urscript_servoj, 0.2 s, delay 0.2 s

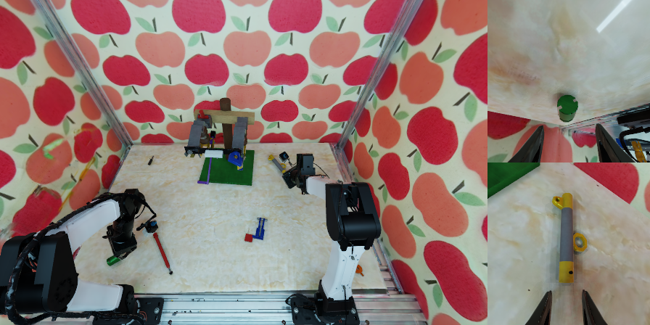R joints 3 114 67 2 -6 -29, 504 -261 50, 69 14 -71, 45 -85 28, 31. L joints 2 86 48 -67 -23 53, 169 378 60, -24 39 -89, -81 -59 -4, 54. Camera -59 -56 798, 65 0 -76, 0 -100 0
servoj([0.0585, 1.9975, 1.1667, 0.0293, -0.1073, -0.5117]) # right
rq_move(172) # right
servoj([0.0377, 1.5095, 0.8373, -1.1631, -0.4101, 0.9185]) # left
rq_move(112) # left

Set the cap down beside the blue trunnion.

servoj([0.0579, 2.0033, 1.1661, 0.0470, -0.1222, -0.5176]) # right
rq_move(173) # right
servoj([0.0368, 1.5208, 0.8264, -1.2014, -0.4379, 0.9181]) # left
